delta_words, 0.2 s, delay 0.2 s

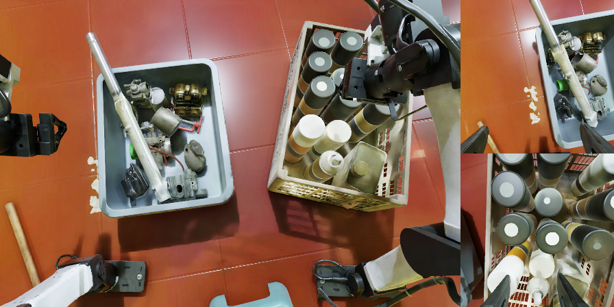R 239 521 268, -4 96 29, 99 7 -10, 47. L -346 488 183, 2 88 47, 100 0 -5, 92. Camera 799, 0 96 26, 100 0 0

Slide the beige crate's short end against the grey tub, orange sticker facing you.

R left 56 down 18 away 19 tipnear 2 cw 4 close 11
